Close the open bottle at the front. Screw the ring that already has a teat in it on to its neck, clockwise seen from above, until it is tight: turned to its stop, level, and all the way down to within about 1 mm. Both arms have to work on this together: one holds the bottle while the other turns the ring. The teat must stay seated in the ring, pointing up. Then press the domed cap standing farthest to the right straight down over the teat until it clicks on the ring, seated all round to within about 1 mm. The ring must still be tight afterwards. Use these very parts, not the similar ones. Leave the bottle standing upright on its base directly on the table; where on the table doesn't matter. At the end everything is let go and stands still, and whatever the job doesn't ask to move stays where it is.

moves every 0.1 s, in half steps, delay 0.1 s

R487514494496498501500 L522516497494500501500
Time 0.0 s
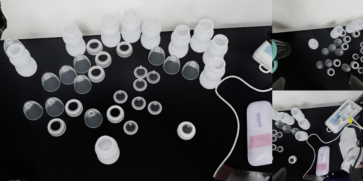C566 R571614324501589545600500498092 L433609329502587550600500497092

R476528487492498499500 L544532494490498499500
R467540480488496500494 L559546488486496502500
R463536479490498497494 L558546484488490504500
R463532477492498497500 L556540483493488505500
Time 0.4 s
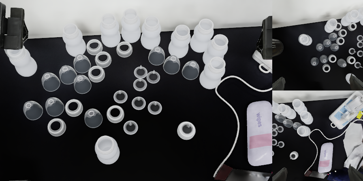C566 R566621322498593537600501502087 L443618327504592540600500491092

R476518485 L531520488499486504500
R478518485498502496495 L528520484501486506500
R474524483496500497495 L536526479501486510500
R465534478492500497500 L549536472499488510500
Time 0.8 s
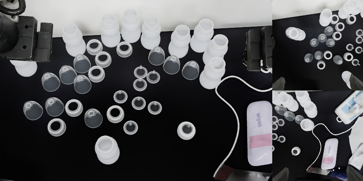C566 R562625319498595532600501504083 L451623324501593536600502492092

R478520487 L526520485503486508500
R478520487498502498500 L524520481507486509500
R474526485496500497500 L531526474509488511500
R465536480492498497500 L542536464510490513500
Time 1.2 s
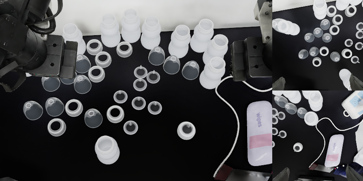C566 R556632316498597525600500506082 L460631319495594533599509491092

R476522487 L521520479509486509500
R478522489496502499492 L517520478515486508500
R474526487496502499492 L524524471519490510500
R465536480492500497500 L533534459520492514500
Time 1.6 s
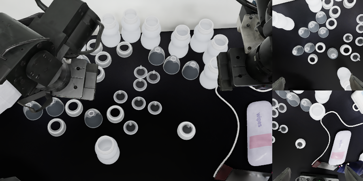C566 R552637314498598520600500508077 L465636313490593535599514491092

R476524487 L517518478519488508500
R476526489496502499500 L515518478527488505500
R472532487494502499500 L520522469533494504500
R465540482490498497500 L525528458535498506500
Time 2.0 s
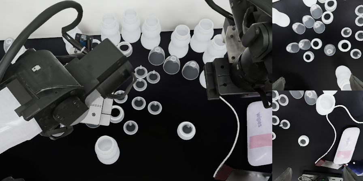C566 R546643310499599514599500510075 L472644305485589542597522488092

R459550479488498498492 L521528461542498501500
R453560478484498498492 L521526463548498494500
R465546482488502498500 L511510478541494491500
R468550484488502498500 L510504485542496482500
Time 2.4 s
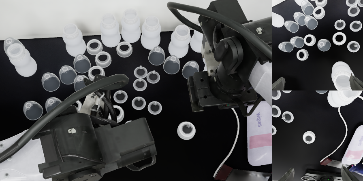C566 R540650307499600506599500514068 L476650296485582555595528485092

R466558484490502499500 L512504482544502478500
R472552485490500499500 L510502487536502481500
R480552486492502499500 L511498489533504478500
R485548492 L513496488533506474500
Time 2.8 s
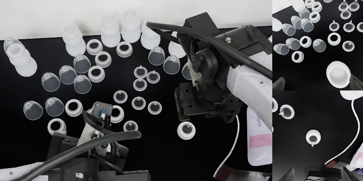C566 R536659305501600501599499515068 L477654291492573568595525484092

R487548492494502501500 L511498489529508476500
R491540491 L513496488529508472500
R491532495 L515494488528510470500
R493526495 L515494488526510470500
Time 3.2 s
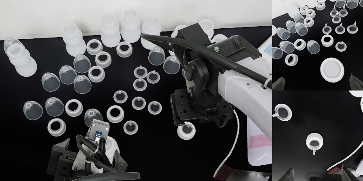C566 R535666304502600499599498514068 L479656287506563577595519477092

R493518495 L512490498519504475500
R494510497 L510488499515504476500
R494506497 L512490496515508478500
R492504499 L511492493515510476500
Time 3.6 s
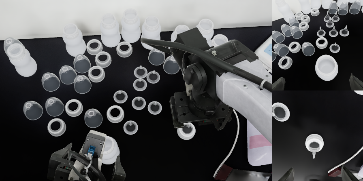C566 R535668304502600499599498514068 L480657285514557581596514474092

R492504499 L509492495514508480500
R492504499 L509490495513508478500
R494504497 L511490494511508478500
R498502496 L510490497510506481500
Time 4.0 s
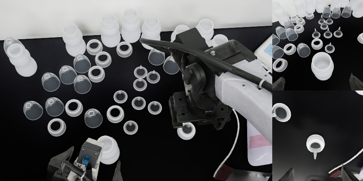C566 R534668304501600499599499514068 L481657283523552582594509468092

L508488501506502485500
L506488503506500487500
L506488503505500489500
L506490503505500491500
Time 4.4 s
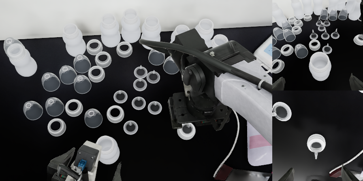C566 R534668304501600498599499514068 L481657283526550583594506467092

L506490503505500493500
L504492501503500494500
L502496502
hold
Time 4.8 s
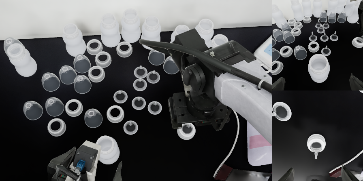C566 R534668304501600498599499514068 L482656283527548583594504467092

hold
hold
hold
R498510500502498500500 L509514507508496499500
R496522501502496500500 L518526514516492496500
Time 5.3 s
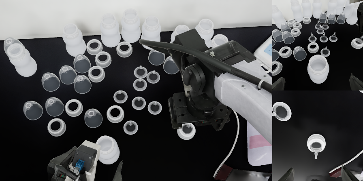C566 R534669304501600499599499514068 L483656283529547583594500467092

R498536498500494500500 L513542535526482497500
R500542498498494498500 L503546552532474498500
R501534496496494499500 L493528543526480501500
R501532496498494498500 L494524531528490498500
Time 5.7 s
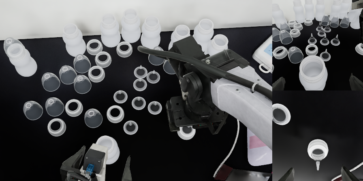C566 R533674304500600500599500515068 L485664287522537590597502476092

R500528500 L501526522528496494500
R502530498 L497532523528496498500
R501524496 L495522521524498499500
R502524498 L496516513522502499489
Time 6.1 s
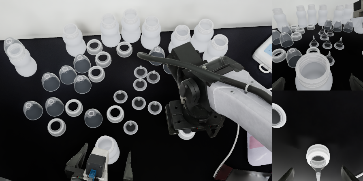C566 R533679304500600500599500515068 L486671290522523595597500478092

R502522500 L495512509520504501489
R502522498 L495512505519506504495
R504520498 L496512502516508502500
R502516498 L496508501515506504500
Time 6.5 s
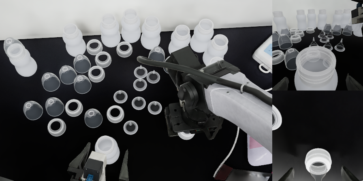C566 R533682304500600500599500516068 L485674291525515596597497476081

R502518498 L496506499515508508495
R502520498 L499508496515510504495
R502518498 L499508496512508502500
R502510498 L498504498509504509500
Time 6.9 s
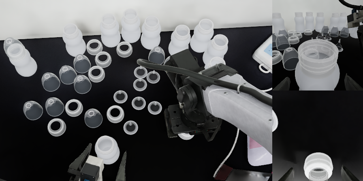C566 R533684304500600500599500516068 L485675291528509595596498472077

R502506500 L498500500507502509500
R502504500 L500500500505502505500
hold
R502504500 L500502500503500508500
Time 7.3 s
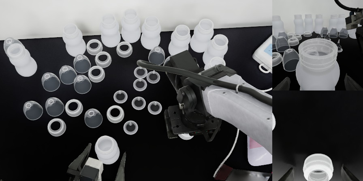C566 R533685304500600500599500516068 L485675291530507595596500470077

L500502500501500508500
hold
hold
hold
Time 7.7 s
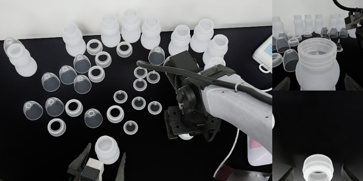C566 R533685303501600499598500517068 L484675291530506595595502470077

R500500500498500500465 L502502500500500500460
R500500500498502500465 L502502500498500500460
R500498502500502500484 L502502500498500498481
R500498502500502500490 L502500500498500498489
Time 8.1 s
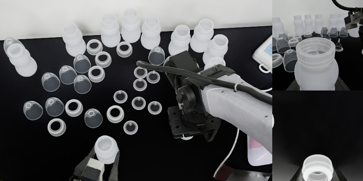C566 R533686303501600499598499518043 L485675291530506595595504470048

R500498502500502500490 L500500500498500498488
R500498502500502500490 L498500500498500498489
R498472500
R496446501
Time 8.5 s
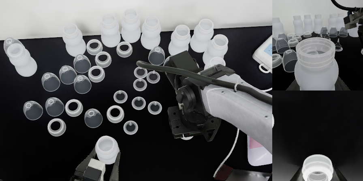C566 R534685303501600497598499518043 L485675291530507595595504470048

R491420509
R481400523513500506490
R479398523515500506490
R466404515513502506490
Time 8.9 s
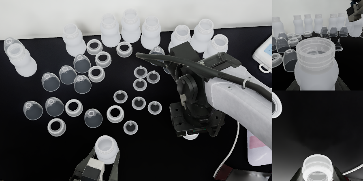C566 R534673302503600494598498518043 L485675291530507595595503470048

R454410504511502505490
R448416501511504505490
R435430496511506507490
R424444492511506507490
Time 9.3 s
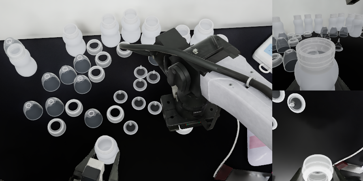C566 R526662301503600496598498520043 L485675291530507595595503470048

R422454486507508505490
R421460482504510503490
R419464480502510504490
R419466480504510503490
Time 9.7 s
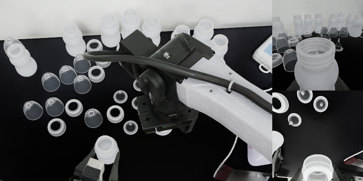C566 R515657298502600498598498522043 L485675291530507595595503470048

R419470480502510504490
R417476479502510504490
R417480479502510504490
R425488479502510502490
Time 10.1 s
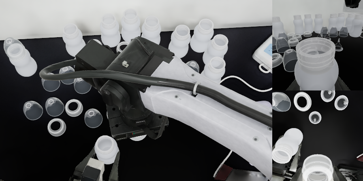C566 R502654294502600499598499522043 L484675291530507595595503470048

R437492482502510502490
R448494485502510502490
R458492489502508504490
R463492493502506504490
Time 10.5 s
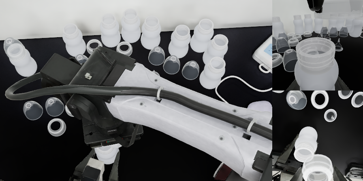C566 R491655290502600498598498520043 L484675291530507595595503470048

R467492494502506504490
R471492494
R479498497
R486502500
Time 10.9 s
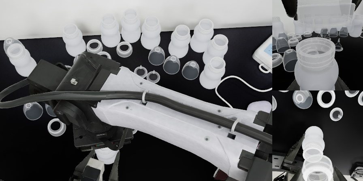C566 R488655289503600498598497518043 L484675291530507595595503470048

R490506501
R492512499
R498512496
R501510496
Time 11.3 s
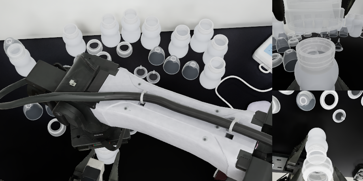C566 R487656290501600499598499518043 L485675291530507595595503470048

R499506496
R499504496
R499504496
R499504496
R499504496
hold
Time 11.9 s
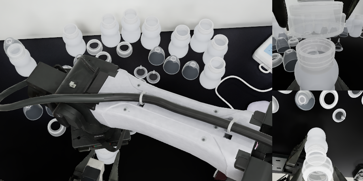C566 R487657289501600499598499517043 L485675291530507595595503470048

hold
hold
hold
R502502498
R503504496
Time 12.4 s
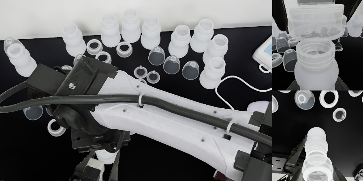C566 R487657289502600499599499517043 L485675291530507595595503470048

R503506496
R502508498
R502508500
R502508500
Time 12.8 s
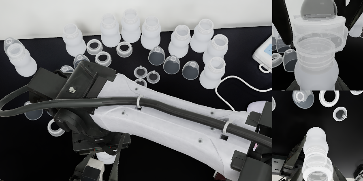C566 R487660288502600499599498517043 L485675291530507595595503470048

R502508500
R500508500
R500508500
R502512500
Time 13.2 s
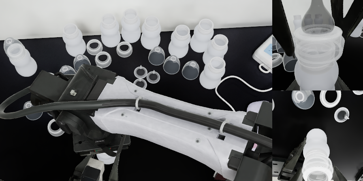C566 R487661289501600499599499517043 L485675291530507595595503470048

R506514499
R506516497
R506510497
R504508498498514498490
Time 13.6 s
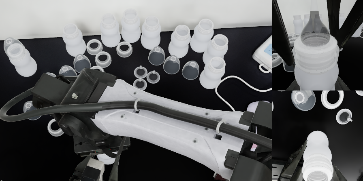C566 R487664289501600500599500517043 L485675291530507595595503470048

R504514498498530498490
R504512498498552498490
R506512497498566498490
R506510497498574498490
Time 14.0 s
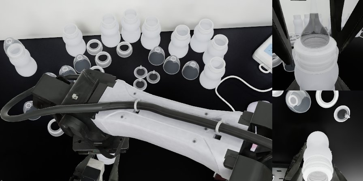C566 R486664289500600500600500501043 L485675291530507595595503470048

R506508497498578496490
R506508497498580496490
R506506499498580496490
R506506499498582496490
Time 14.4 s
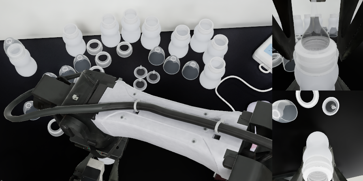C566 R486665288500600499592500460043 L485675291530507595595503470048

R506506497499582496490
R508506497499560496490
R508506499499538496490
R508506499499518496490
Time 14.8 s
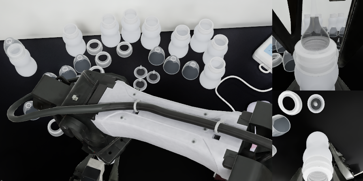C566 R485665288500600499576500435043 L485675291530507595595503470048

R508506497499508496490
R508506497
R508506497
R508506497
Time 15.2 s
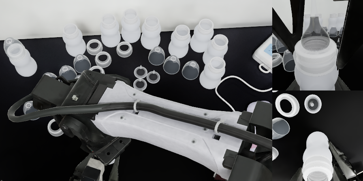C566 R485665288500600500572500430043 L485675291530507595595503470048

R508506499
R508506499499500496517
R508506499499500496517
R504504499500500498511
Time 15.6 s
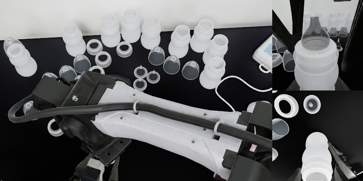C566 R486665288501600499571499430053 L485675291530507595595503470048

R496496502
R496494502
R496494502
R494488503500484502500
R492484503500468502500
R493484505500426502500
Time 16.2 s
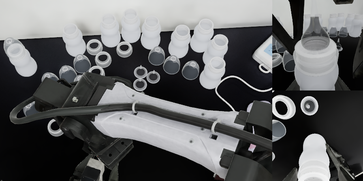C566 R487666288503600499574497433058 L485675291530507595595503470048

R489484506501388504500
R489486506501362504500
R489488506501350504500
R489488507501384504500
